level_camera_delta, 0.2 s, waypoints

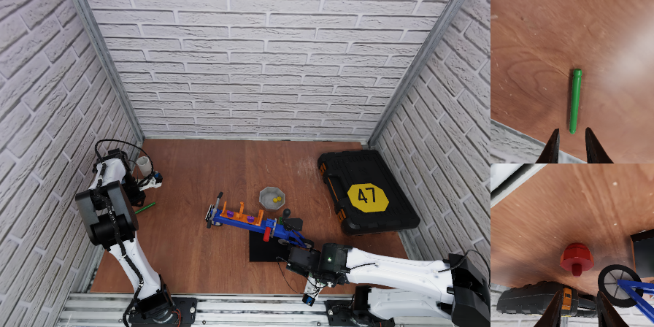R 259 811 245, 22 88 42, -88 0 48, 33. L -398 833 474, 0 100 2, 62 2 -78, 24. Camera 891, 1 78 63, 100 -2 0

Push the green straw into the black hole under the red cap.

R504500502503498498501 L498502494496508500501
